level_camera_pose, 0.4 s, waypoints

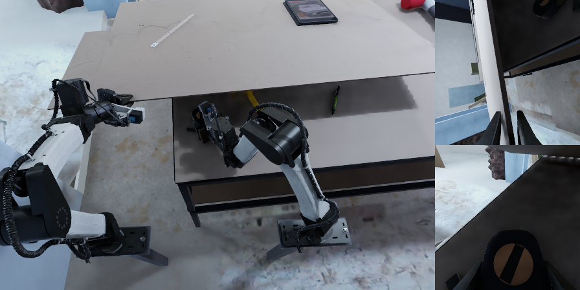R -66 818 548, -51 29 81, 84 -1 54, 61. L -283 657 513, 47 49 73, -11 86 -50, 17. Camera 844, -1 88 47, 100 1 0
R484704387449529581584499554061 L429664378547549573489586450017

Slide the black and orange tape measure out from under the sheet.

R485699374449530581585500553021 L429661380547544576487589457000
